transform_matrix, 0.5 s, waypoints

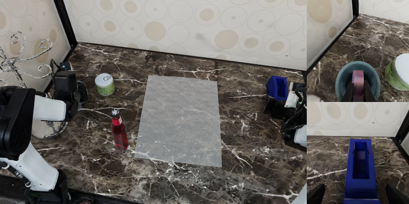R 505 -387 61, 94 2 -35, 2 -100 -1, 95. L 391 403 85, 77 36 -53, 42 -91 -2, 17. Camera -117 0 754, 60 11 -80, 19 -98 1
right matrix: 0.349 0.021 0.937 0.505 -0.004 -1.000 0.024 -0.387 0.937 -0.012 -0.349 0.061; gripper: 0.095
left matrix: 0.487 0.419 0.766 0.391 0.209 -0.908 0.364 0.403 0.848 -0.017 -0.530 0.085; gripper: 0.017

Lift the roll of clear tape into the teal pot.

right matrix: 0.276 0.102 0.956 0.462 0.034 -0.995 0.096 -0.337 0.961 0.006 -0.278 0.125
left matrix: 0.495 0.423 0.759 0.395 0.226 -0.906 0.358 0.405 0.839 -0.006 -0.544 0.080; gripper: 0.032
